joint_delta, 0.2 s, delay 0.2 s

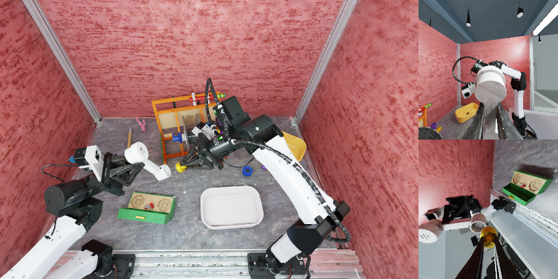R joints 35 89 109 -73 -53 48, 189 0 383, -17 85 -50, 1 -50 -86, 17. L joints -20 45 33 57 51 -37, 159 110 441, 16 -88 44, -98 -19 -1, 18. Camera -131 -60 883, 63 -1 -77, -1 -100 0

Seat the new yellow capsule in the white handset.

R501480494545484507485 L497500501491497504485
